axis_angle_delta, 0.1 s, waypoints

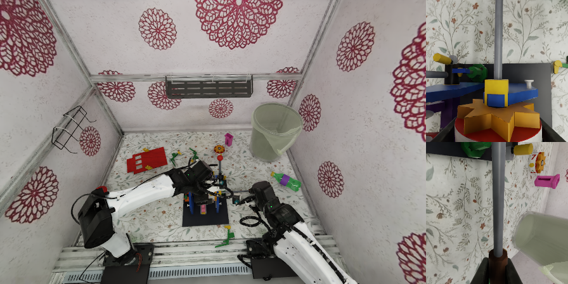R 208 -250 152, 71 6 -70, 70 2 71, 17. L 209 -52 150, 14 -48 -87, -99 -1 -16, 72. Camera -116 -46 884, 65 -3 -76, -4 -100 0

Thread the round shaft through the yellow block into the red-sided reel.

right position: 0.2 0.8 -0.2; rotation: 0.99 0.01 -0.15 0.9; gripper: 1.3
left position: 0.0 -0.3 0.2; rotation: -0.58 -0.41 -0.70 0.8; gripper: 6.8
